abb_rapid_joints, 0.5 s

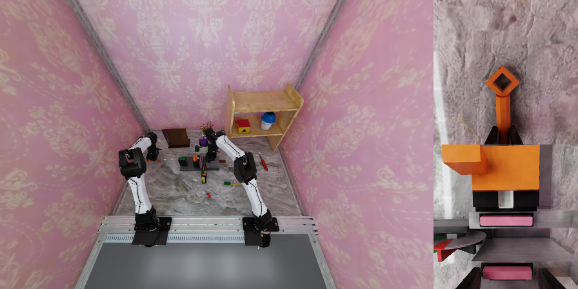R joints 33 134 125 -69 -17 -56, 399 7 98, -1 34 -94, 100 0 -1, 54. L joints 11 131 102 -58 -15 -79, 434 433 15, -1 25 -97, 100 1 0, 11. Camera -111 -54 898, 62 0 -79, 0 -100 0
T_ROB_R: MoveAbsJ [32.5,134.4,125.3,-69.1,-16.9,-55.8], vmax, fine, tool0;
T_ROB_R: g_MoveTo 54.5;
T_ROB_L: MoveAbsJ [11.3,131.5,102.2,-57.6,-14.6,-79.4], vmax, fine, tool0;
T_ROB_L: g_MoveTo 11.2;

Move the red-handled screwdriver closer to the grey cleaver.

T_ROB_R: MoveAbsJ [26.2,111.6,97.7,-54.9,-18.3,-50.0], vmax, fine, tool0;
T_ROB_R: g_MoveTo 53.7;
T_ROB_L: g_MoveTo 2.4;
